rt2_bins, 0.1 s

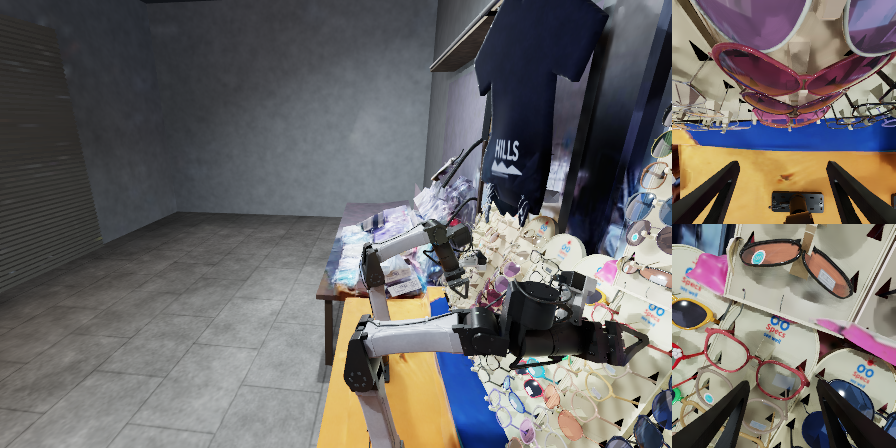R 398 -245 500, 98 20 -1, 19 -88 44, 73. L 274 278 303, 47 1 -88, -1 -100 -1, 92. Camera -38 -795 860, -12 95 -30, 99 12 0

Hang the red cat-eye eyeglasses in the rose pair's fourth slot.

0 129 128 127 128 129 128 54 128 128 128 128 128 128 0
